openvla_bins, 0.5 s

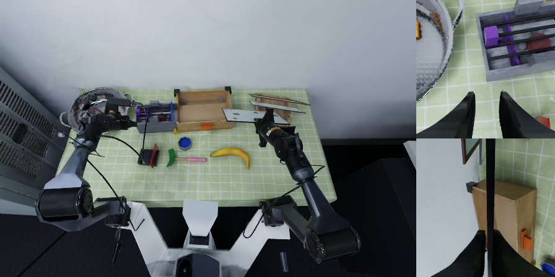R 188 -64 822, -20 -40 90, -7 92 39, 4. L -333 -70 881, 5 -11 99, 99 11 -4, 20. Camera 938, 2 -46 -89

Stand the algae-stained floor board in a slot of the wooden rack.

171 136 132 113 147 143 0 128 128 128 128 128 128 51
